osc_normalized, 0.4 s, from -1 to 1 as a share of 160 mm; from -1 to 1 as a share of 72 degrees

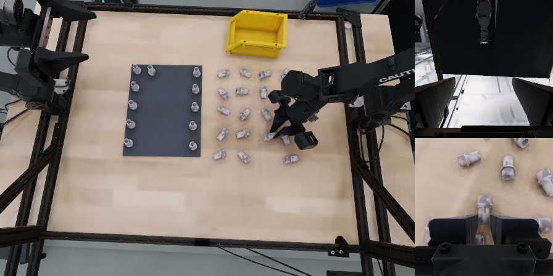R -60 -197 25, -36 44 -82, 90 41 -17, 15. L 0 223 362, 0 -100 -4, 100 0 1, 80. Camera -296 -3 768, 28 0 -96, 4 -100 1

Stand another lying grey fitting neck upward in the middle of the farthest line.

[0.163, 0.284, 0.475, 0.008, 0.028, 0.204, 1.00, 0.000, 0.000, 0.000, 0.000, 0.000, 0.000, -1.00]
